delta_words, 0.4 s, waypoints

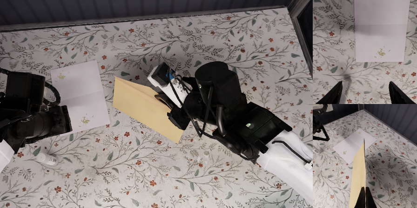R 14 547 215, -70 58 42, 51 0 86, 2. L -267 635 172, -6 96 27, 97 -1 25, 70. Camera 765, 1 94 34, 100 -1 0

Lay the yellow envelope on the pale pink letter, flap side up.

R left 52 away 19 tipaway 1 cw 1 tipleft 2 close 2 L left 25 near 56 tipaway 6 ccw 1 tipleft 2 close 15
